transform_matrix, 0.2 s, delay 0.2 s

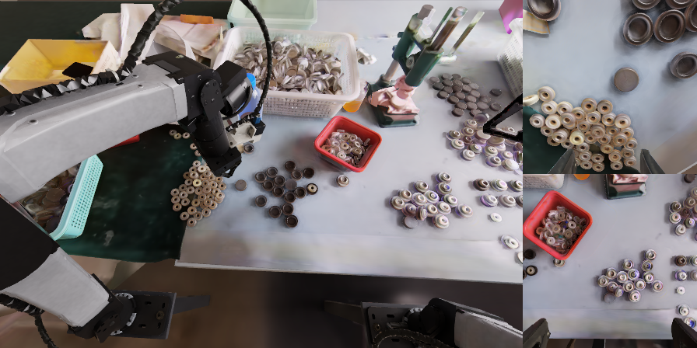R 268 -353 308, 48 0 -88, 0 -100 0, 93. L 309 111 108, 4 -1 -100, -79 -61 -3, 48. Camera 55 2 550, 47 4 -88, 4 -100 -2
right matrix: 0.877 0.002 0.480 0.268 0.004 -1.000 -0.003 -0.353 0.480 0.004 -0.877 0.308; gripper: 0.093
left matrix: 0.606 -0.795 0.042 0.309 -0.795 -0.606 -0.012 0.111 0.034 -0.026 -0.999 0.108; gripper: 0.048

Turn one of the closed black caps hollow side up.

left matrix: 0.516 -0.857 -0.001 0.313 -0.857 -0.516 0.004 0.086 -0.004 -0.001 -1.000 0.074
